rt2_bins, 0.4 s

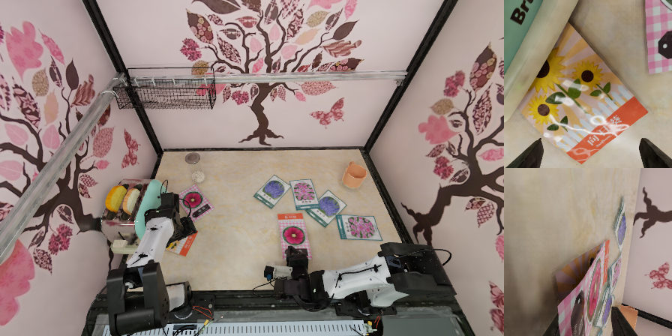R 156 -71 53, 86 12 -49, 49 2 87, 40. L 230 355 60, 21 13 -97, 49 -87 -1, 83. Camera -129 73 881, 65 -1 -76, -2 -100 -1

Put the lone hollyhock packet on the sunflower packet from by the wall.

0 125 130 145 129 142 129 132 128 128 128 128 128 128 28
